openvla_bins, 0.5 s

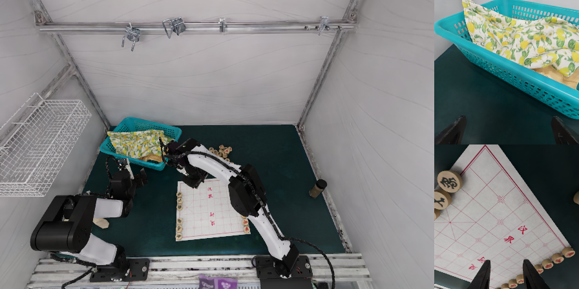R -80 170 872, 10 60 79, 59 -68 44, 35. L -391 130 926, -23 -40 89, 97 -20 16, 93. Camera 872, 0 -64 -77

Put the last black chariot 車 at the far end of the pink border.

147 104 151 128 91 66 94 128 128 128 128 128 128 255
